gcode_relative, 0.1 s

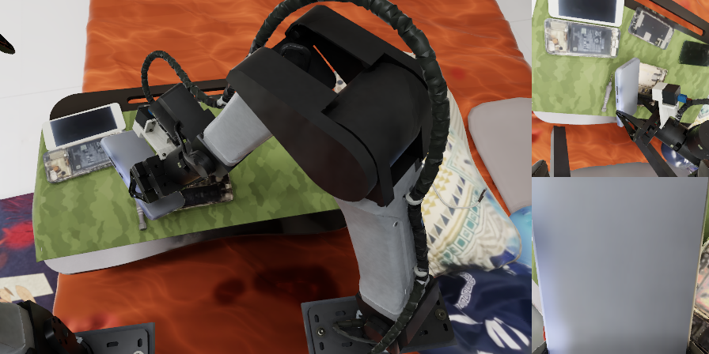R 279 113 72, 10 61 -78, 52 -70 -49, 80. L 329 273 322, 19 -33 -92, 37 -85 38, 93. Camera -14 -4 689, 42 -12 -90, -13 -99 7

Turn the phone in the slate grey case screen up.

T1 G91 G1 X10.3 Y-3.0 Z13.2 A4.4 B-5.7 C3.3 S38.2
T2 G91 G1 X6.7 Y-3.6 Z-15.2 A-4.5 B3.7 C3.0 S93.2
